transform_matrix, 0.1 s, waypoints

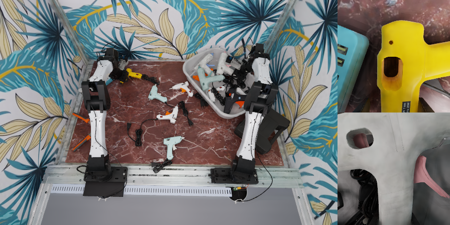R 582 -377 65, 41 29 -87, 83 -51 22, 32. L 582 305 14, 32 -11 -94, -33 -94 0, 52. Camera -167 -9 928, 49 2 -87, 2 -100 -2
right matrix: 0.377 0.831 0.409 0.582 0.812 -0.509 0.286 -0.377 0.446 0.224 -0.866 0.065; gripper: 0.032
left matrix: 0.887 -0.328 0.324 0.582 -0.309 -0.945 -0.111 0.305 0.343 -0.002 -0.939 0.014; gripper: 0.052

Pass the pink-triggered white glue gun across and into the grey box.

right matrix: 0.380 0.839 0.389 0.580 0.817 -0.502 0.284 -0.378 0.434 0.210 -0.876 0.063; gripper: 0.052
left matrix: 0.887 -0.339 0.313 0.581 -0.318 -0.941 -0.118 0.304 0.334 0.005 -0.943 0.013; gripper: 0.010
